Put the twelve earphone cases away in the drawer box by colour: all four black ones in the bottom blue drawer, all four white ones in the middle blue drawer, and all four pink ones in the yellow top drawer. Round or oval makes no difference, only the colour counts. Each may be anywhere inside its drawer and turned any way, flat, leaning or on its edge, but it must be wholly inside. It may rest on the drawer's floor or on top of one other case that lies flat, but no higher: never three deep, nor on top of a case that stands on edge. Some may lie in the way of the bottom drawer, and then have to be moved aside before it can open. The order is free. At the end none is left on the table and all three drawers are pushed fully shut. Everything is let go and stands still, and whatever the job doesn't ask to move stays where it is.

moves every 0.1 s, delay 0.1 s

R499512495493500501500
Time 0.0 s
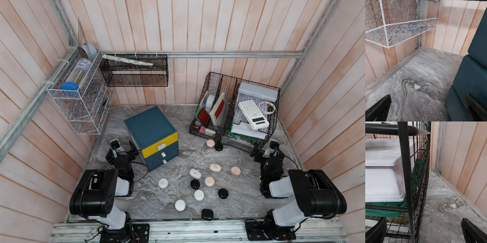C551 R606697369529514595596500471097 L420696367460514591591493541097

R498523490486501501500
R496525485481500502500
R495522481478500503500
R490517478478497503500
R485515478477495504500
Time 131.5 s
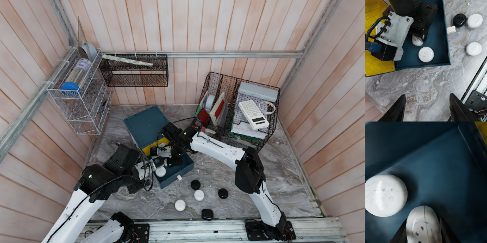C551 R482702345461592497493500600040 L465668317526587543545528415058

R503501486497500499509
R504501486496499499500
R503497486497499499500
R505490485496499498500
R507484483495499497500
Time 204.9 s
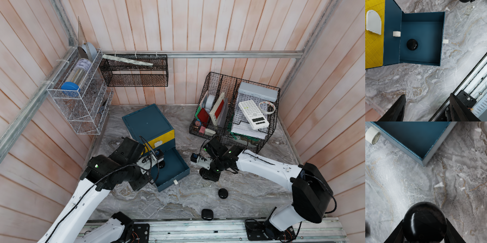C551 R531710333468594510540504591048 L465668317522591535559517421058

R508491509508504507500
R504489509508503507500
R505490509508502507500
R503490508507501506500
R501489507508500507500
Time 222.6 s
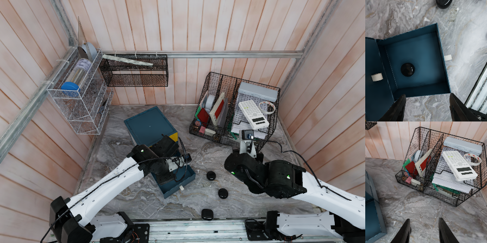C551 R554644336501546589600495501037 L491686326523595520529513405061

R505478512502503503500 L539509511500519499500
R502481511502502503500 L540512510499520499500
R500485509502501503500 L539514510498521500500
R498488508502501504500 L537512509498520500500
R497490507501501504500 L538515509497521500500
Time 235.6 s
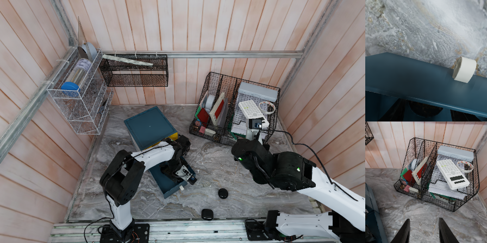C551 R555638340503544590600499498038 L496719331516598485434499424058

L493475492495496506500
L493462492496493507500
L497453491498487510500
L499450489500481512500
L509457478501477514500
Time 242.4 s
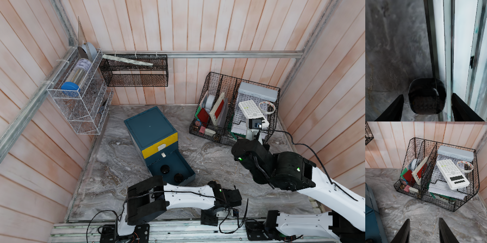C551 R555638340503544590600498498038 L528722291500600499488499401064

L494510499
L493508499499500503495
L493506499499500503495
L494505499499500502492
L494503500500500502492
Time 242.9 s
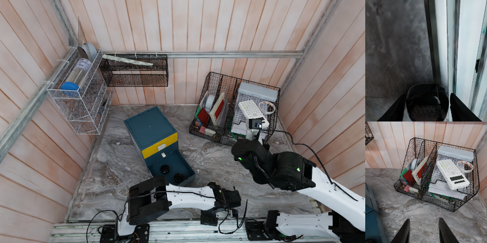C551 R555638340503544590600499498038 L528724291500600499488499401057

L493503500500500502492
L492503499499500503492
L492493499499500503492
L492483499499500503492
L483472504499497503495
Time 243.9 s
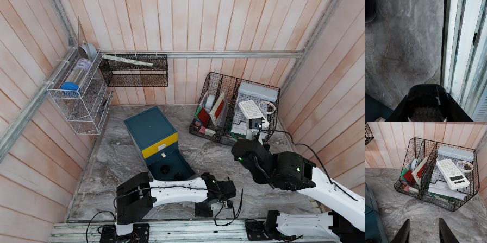C551 R555638340503544590600498498038 L517708297498600498504499400047

L445472525499478502500
L450481525499480502500
L458488522499484502500
L461493522499486501500
L461495524499486500500
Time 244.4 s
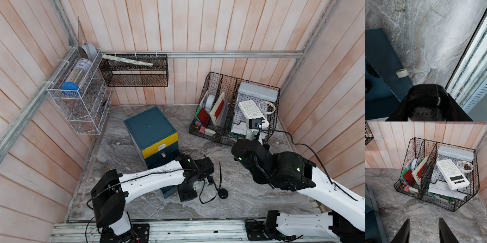C551 R555638340503544590600498498038 L501701309498600498531499405047

L462496523500487500500
L466497524500488499500
L471498521501490499500
L476499520501492498500
L482499514501494498500
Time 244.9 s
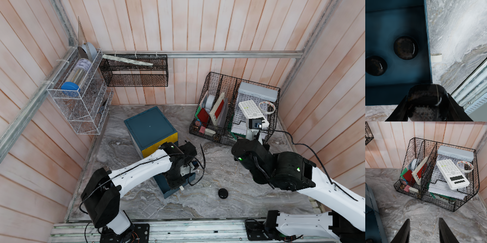C551 R555638340503544590600498498038 L489701321499600498550499413047

L485498511501497498500
L487499509501498498500
L487499508
L488499506501499499500
L489499505
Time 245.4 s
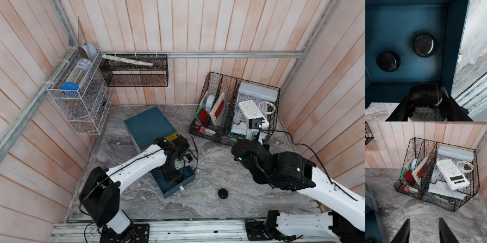C551 R555638340503544590600498498038 L485701326500600499555499416047

L491500503500500499500
L491499504500499499500
L491499505
L492499504
L494499502
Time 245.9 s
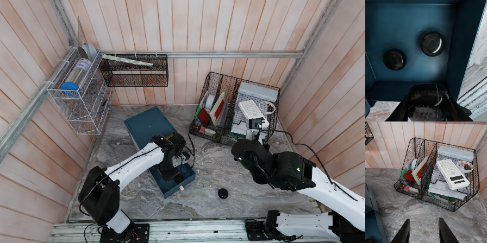C551 R555638340503544590600498498038 L483701328500600499557499418047

L497499500
L498499499
L498499499
L498499499
L497499500
L497499499
L498499499
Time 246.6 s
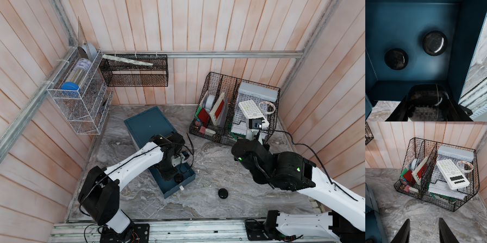C551 R555638340503544590600498498038 L482701328500600499556499417047

L498499499
L498499499
L498499499
L498499499
L498499499
R505501502501501501500 L499502502501500498500
R510502503 L501506504503500497500
R524500506501509501500 L502516506503500496500
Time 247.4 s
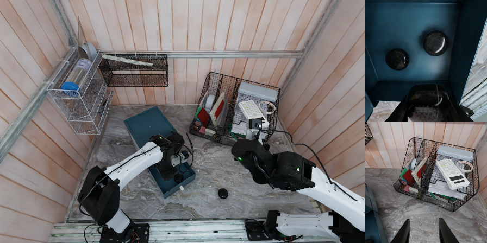C551 R557639340505544590600498496038 L482702329500600500556499417047

R534495508502514502500 L503525507504501496500
R537494511502518501500 L502531507503500497500
R539493512502520501500 L501535506502500497500
R535492511501517501500 L501532505
R530493511501515501500 L499530502500500499500
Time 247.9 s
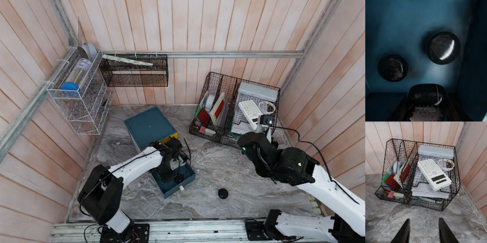C551 R570639345523544587597498475038 L480713330502600501556500417047

R523495507501509500500 L501523500499500500500
R516496505500505500500 L501518499
R509496502 L500514498498500500500
R503496501 L499511497
R499496500 L499508497498500501514
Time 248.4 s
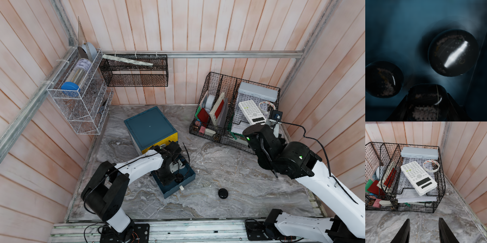C551 R577638348532544584594497466038 L480719330501600501556500417049

R499496500 L499506496498500501509
R499496500 L498505495
R499496500 L498504494497500501500
R499496499 L497495493496500502500
R499496499501499502500 L496486492496500502500
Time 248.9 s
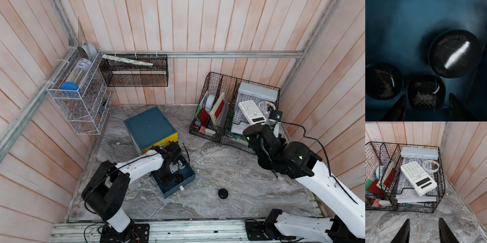C551 R577638348532544584594497466038 L480719329501600500556499417056

R499496499 L497472490495502502500
R499496500 L498461489495504501500
R499496500 L507454488497509498500
R499496500 L514454485497513496500
R499496500 L517461484497514495500
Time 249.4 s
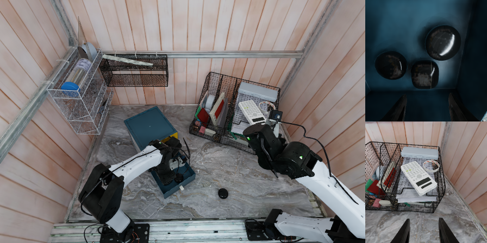C551 R577638348532544584594497466038 L482705328502600499550498413056

R499496500 L526469485497516495500
R499496500 L533476487498517495500
R499497499 L535481489498516495500
R500497499 L539489490498516495505
L540495489498516496505
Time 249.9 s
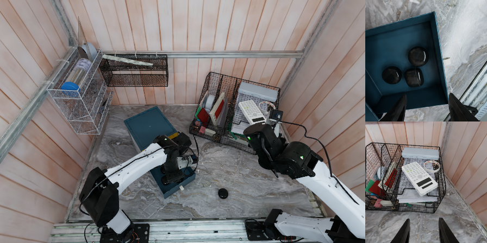C551 R577638348531544584594498466038 L495697326509600499531497405059

L542497489499517495500
L544499490500517494500
L546501491500518493500
L547502493501517493500
L549504492501518493500
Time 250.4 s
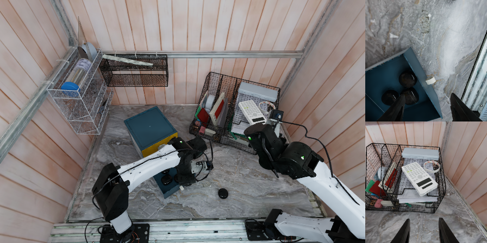C551 R577638348531544584594498466038 L511697322513599497508496400060

L550505491501519493500
L547505491500518493500
L547507490500519493506
L547508489500520493506
L543507489499518494500
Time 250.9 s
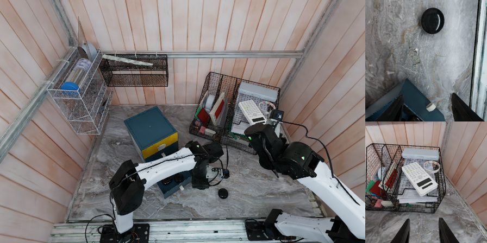C551 R577637348531544584594499466038 L525699319518598496487498401066

L541509490499516495500
L537510491499513496500
L533511492499511497500
L525509493499508498500
L520508494499506498500
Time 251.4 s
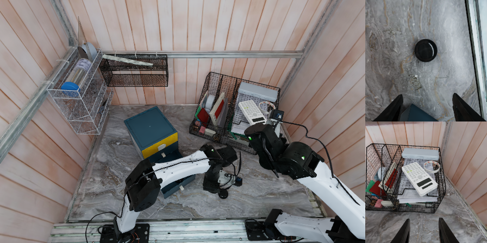C551 R577637348531544584594499466038 L538704317519598493471499404066

L518508496499504498500
L518508496499503498500
L517509496499503499500
L516508495
L513506495
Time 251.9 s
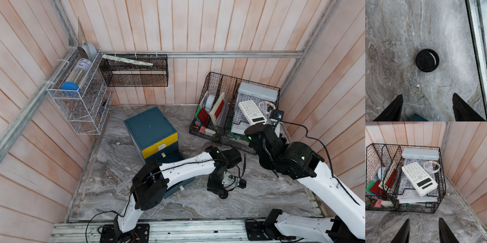C551 R577637348531544584594499466038 L541706317519598493469499405066

L511507496
L509509498499501500500
L509510499
L508509498
L507506498
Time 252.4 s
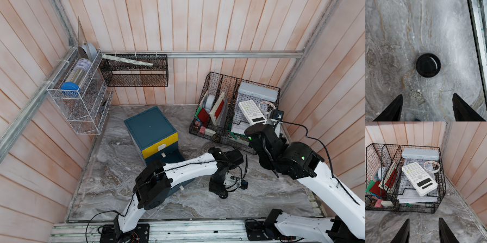C551 R577637348531544584594499466038 L543708317518598492469499405066

L507503498
L506503497
L506503497
L506503497
L506503497
L506503497
L506503497
L505503497
L504502498
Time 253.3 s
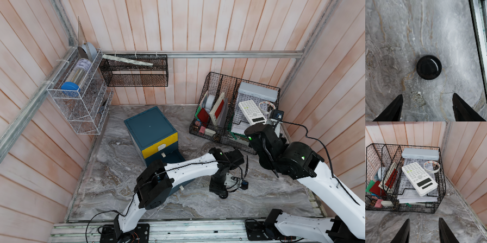C551 R577637348531544584594499466038 L544709317519598493468499405066

L503501498
L503501498
L503501498
L503501498
L502501498
L502501498
L502501498
L502501498
L502501498
L502501498
L505508497499499500500
L508515496499498500500
L512526495
L513533494
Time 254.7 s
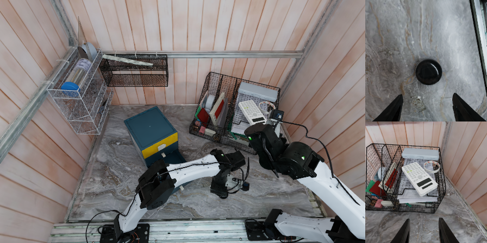C551 R577637348531544584594499466038 L546712316519598492468499405066

L508534494
L503533494499498502500
L500525496499498502500
L499520498499498502500
L496515498499498502500
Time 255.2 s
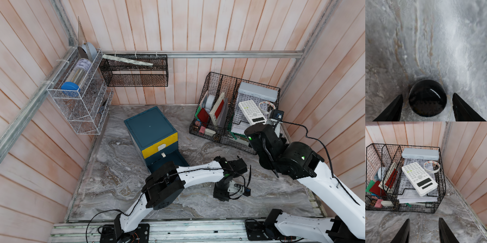C551 R577637348531544584594499466038 L549722314519598492468498405066

L494513497499498503500
L493510497499498503495
L493509497499498503495
L493508497499499503492
L493508498499499503492
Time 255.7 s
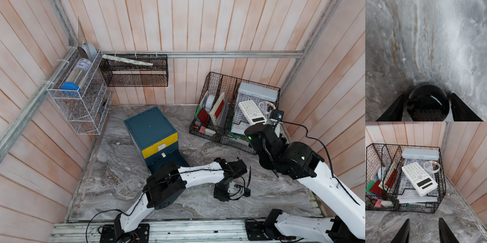C551 R577637348531544584594499466038 L549723314519598492469498405059

L492508497499499503492
L491508497499499504492
L491499496498499504492
L490490496498500504492
L481480498498503505492
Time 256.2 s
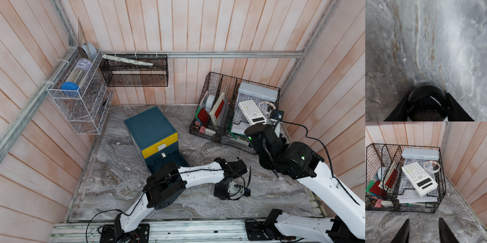C551 R577637348531544584594499466038 L549723314518598492469498405049

L472471499498506505495
L459460501498512504495
L450448501498517502506
L442444506499519499500
L439449507499521499500
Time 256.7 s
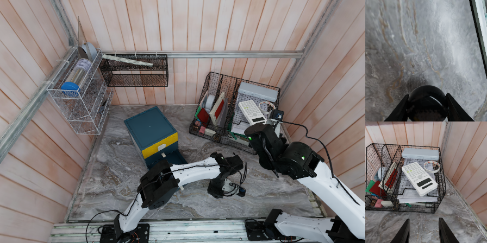C551 R577637348531544584594499466038 L537712315513598489457495410048

L441464508498521499500
L445476508497520499500
L450485506497518499500
L452489507497516499500
L453490508498515498500
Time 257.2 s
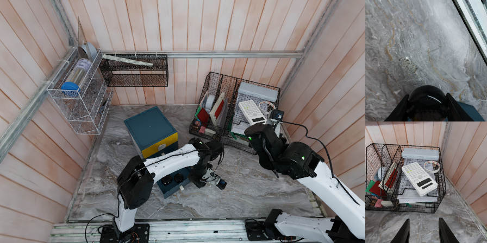C551 R577637348531544584594499466038 L517703322512598485438496421048

L456490508498513497500
L458492509498509498500
L463493507498506498500
L468495505499503498500
L474495501
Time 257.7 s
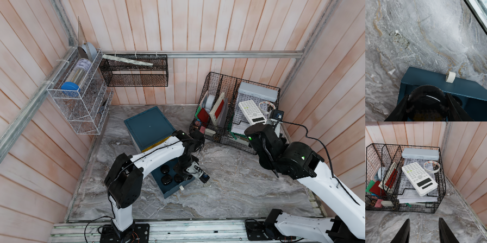C551 R577637348531544584594499466038 L505702328513598484434497425048

L479494500
L483494500499500499500
L483495500
L484495498
L485495498499499499500
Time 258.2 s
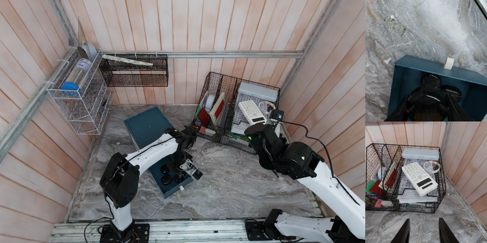C551 R577637348531544584594499466038 L500702332514598485434498425048

L486495496
L487495497
L488494499500499498500
L490494498
L492494496
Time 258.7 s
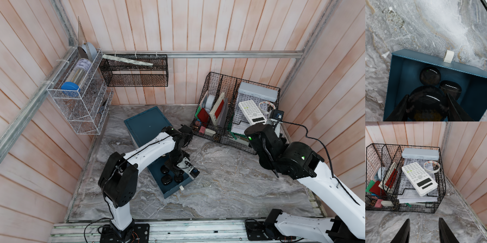C551 R577637348531544584594499466038 L497703333514598485434498425048

L494494494
L494494493
L494494493
L494494493
L494494493
L494494493
L494494493
L494494493
L495494495
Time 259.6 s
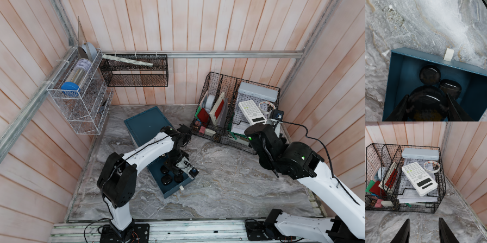C551 R577637348531544584594499466038 L496701333516598486434500425048

L496497496
L497500496
L497501496
L498501497
L498501497
L497501497
L497501497
L498501497
L498501497
L498501497
L498501497
L500505501500500500500
L503508504502500499500
L505520506
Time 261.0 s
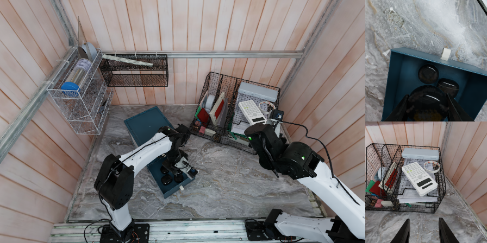C551 R577637348531544584594499466038 L496702332516598486434500424049

L506529508
L504532507501500500500
L504532505
L502529504500500501500
L501524502499500501500
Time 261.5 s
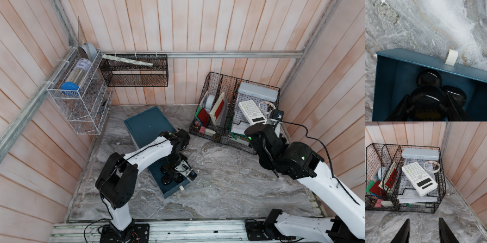C551 R577637348531544584594499466038 L496711332516598486434500424049

L501518502
L501515502499500501500
R499503498501502501500 L500512501499500501514
R499506495502504501500 L500510501499500502509
R490514492503502501500 L499509500498500502505
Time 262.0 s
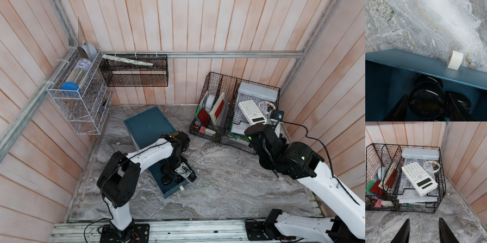C551 R576638347530544585594500466038 L496713332516598486434500424059

R481522490504501501500 L499508499498500502500
R474529489504497501500 L498502499497500502500
R472528489505495503500 L498496498497500502500
R472525490505494504500 L498490498498500502500
R471522489506492505500 L499482501500499500500
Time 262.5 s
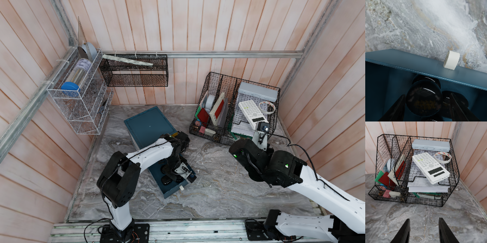C551 R565649342522544587597500475038 L495712331515598484434498425058

R471522489506491505500 L499476502502499498500
R471524489505490504500 L498471502504498497500
R479516493505494504500 L498476502504499497500
R478515493504493503500 L491479498506497495500
R475518492504491503500 L484482494508495493500
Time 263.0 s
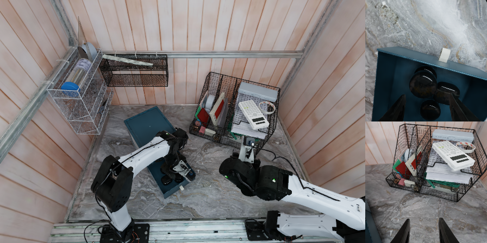C551 R554658337508543590599504490038 L494704331519598488435503424058

R471525488503489502500 L477482490510494491500
R478518491503492501500 L485486494509495492500
R476518492503491502500 L486489495509496492500
R473521491502490502500 L483493493509496492500
R468529488501488500500 L475493488510495492500
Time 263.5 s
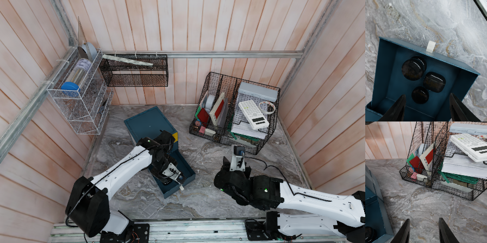C551 R545667333495542591600505503038 L484698326528596500442517420058

R472523489501489501500 L481490492509497493500
R470524489501489501500 L483490492509497493500
R468526488501487502500 L481494490507497495500
R463530486500485502500 L475497484506496495500
R470523489500488502500 L483495489505498496500
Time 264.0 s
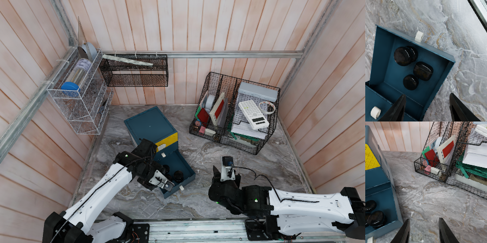C551 R533679328480542589598504520038 L473694319537592515451533419058

R468521488501488503500 L486496492504498497500
R466522487501487503500 L488498494503498497500
R463529484501485502500 L484498494504497497500
R461530483501484503500 L487497495504498498500
R460528483501483504500 L492497498
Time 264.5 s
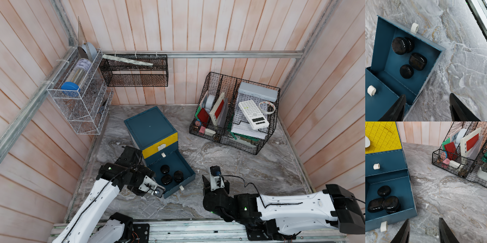C551 R523688323468542585594503534038 L467692316539589523457540419058

R460526483502483505500 L496499499
R461526484502484505500 L498501501
R462527484501484504500 L500501502
R464526485501485504500 L501501503
R463525487501487504500 L501500504
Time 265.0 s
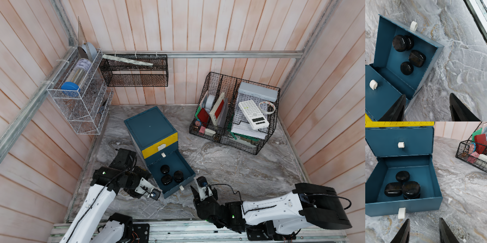C551 R511702318454542578586502550038 L465691315539589523456541420058

R461525489501489503500 L501500504
R468517491500492503500 L501500504
R470512498500494503500 L501500504
R472509504500496503500 L501500504
R474510513500497501500 L501500504
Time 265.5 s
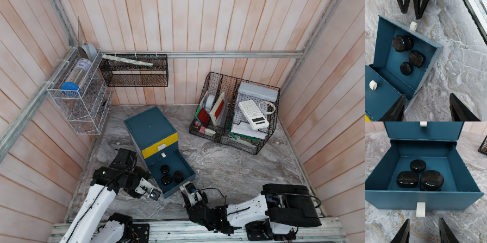C551 R499712316448543573581500558038 L465691315539589522455540420058

R477508520500497499500 L501499504
R478502526 L501498504
R476499527500497501500 L500498504
R474500530500497500500 L500498503
R472501533500496500500 L500498502
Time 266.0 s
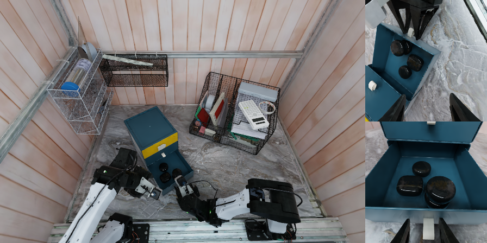C551 R492714326449545573582498558038 L465692316539589522456540420058

R477502526500496500500 L501498501
R479505527500496499500 L501498501
R478508529500497497500 L501498501
R480508526499498497500 L501498501
R481507527
